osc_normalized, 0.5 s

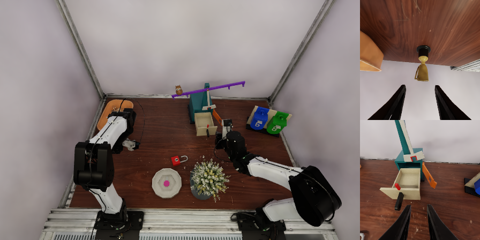R 372 -153 133, 89 13 -43, 14 -99 -2, 29. L 289 388 120, -4 61 -79, -99 -11 -3, 56. Camera -147 63 894, 62 -1 -79, 0 -100 2

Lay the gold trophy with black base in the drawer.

[0.000, 0.000, 0.000, 0.000, 0.000, 0.000, 0.36, 0.004, -0.001, -0.001, -0.001, -0.001, -0.009, -0.21]
